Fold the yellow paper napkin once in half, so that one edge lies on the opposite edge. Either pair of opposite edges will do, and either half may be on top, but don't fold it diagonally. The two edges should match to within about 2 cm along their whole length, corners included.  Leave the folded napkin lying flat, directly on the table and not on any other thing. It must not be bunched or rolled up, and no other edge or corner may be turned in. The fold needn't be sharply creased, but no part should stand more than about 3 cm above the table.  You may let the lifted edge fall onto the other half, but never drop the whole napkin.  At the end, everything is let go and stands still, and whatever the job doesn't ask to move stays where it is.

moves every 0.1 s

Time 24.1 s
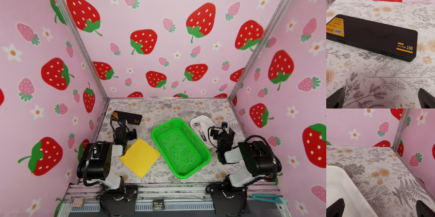C550 R596697372535521591593483468096 L431711377495555583600499507096

L501498493494504502460
L503497485487508504460
L504493481483512506467
L503488481482514507487
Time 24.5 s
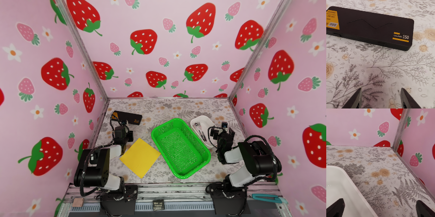C550 R596697372535521591593483468096 L432710373499564577600502500048

L502492479479515507493
L503498473476516507500
L504500470475516507500
L504499469475516507500
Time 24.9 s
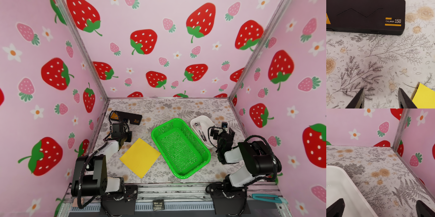C550 R596697372535521591593483468096 L433708367504578562599507485044

L504496469476516507500
L503495469476516507500
L503494468476516507500
L503495467476516507500
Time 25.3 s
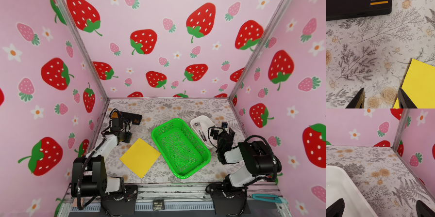C550 R596697372535521591593483468096 L434706361506589545595509469044

L503497465475517507500
L503498464474517507500
L503498466475516507500
L503497469478514507500
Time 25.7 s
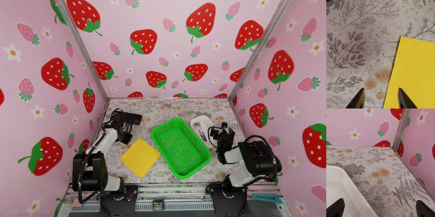C550 R596697372535521591593483468096 L435704354506597524589506454044

L500497471480512507500
L498497477485508505500
L497496481487507505500
L497496483488506505500
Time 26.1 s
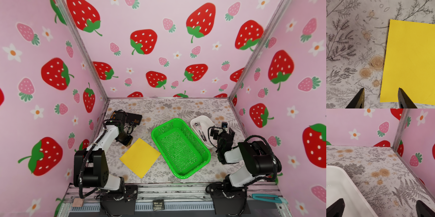C550 R596697372535521591593483468096 L436704349504599512584503446044

L498495483488507505500
L498495483488507505500
L498495483488507505500
L497496486490505504500
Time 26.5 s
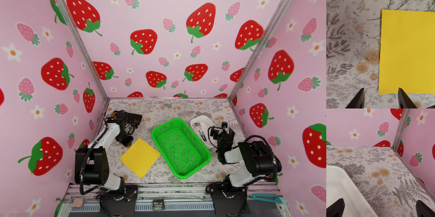C550 R596697372535521591593483468096 L436703346502600504581500441044

L497497489493504503500
L496497491495502503500
L497497493495502503500
L497497493496501502500
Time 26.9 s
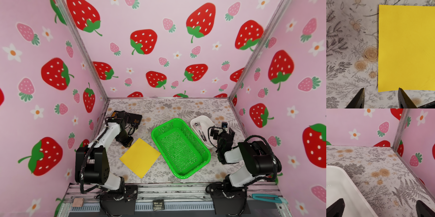C550 R596697372535521591593483468096 L436703345501600502580500440044

L497497494496501502500
L497497494496501502500
L497497494496501502500
L497497494496501502500
L497497494496501502500
L497497495496501502500
L497497495497501502500
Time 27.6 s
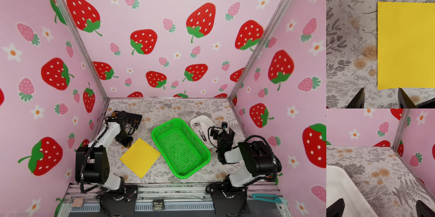C550 R596697372535521591593483468096 L436703345501600500580499440044

L498498497
L499499497
L499499498
L499499498
L499499498
L499499498
L499499498
L499499498
hold
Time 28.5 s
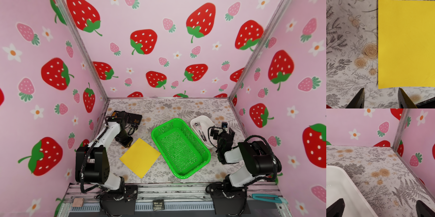C550 R596697372535521591593483468096 L436703344500600499580500440044

hold
hold
hold
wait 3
L506513505
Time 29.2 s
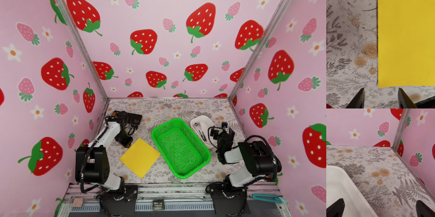C550 R596697372535521591593483468096 L436703344499600499579500439044

L512526510500501500500
L511527509
L506536505
L501541502
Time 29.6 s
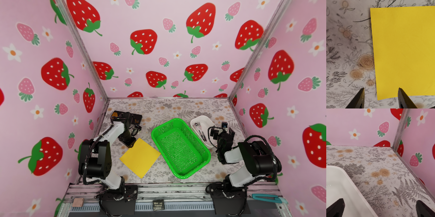C550 R596697372535521591593483468096 L439710346499600498577499436044

L500536500
L499534501
L499531503502497500500
L499528501502498500500
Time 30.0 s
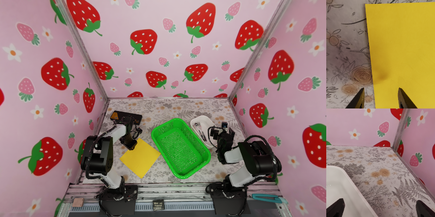C550 R596697372535521591593483468096 L439719346499600497577499436044

L499525499
L499518499
L499514499
L499511497500498500460
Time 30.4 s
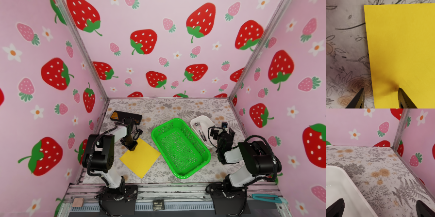C550 R596697372535521591593483468096 L439723347499600499577500436033

L499509495499498500460
L499508494499498500477
L499508493498498500492
L499508493498498500492
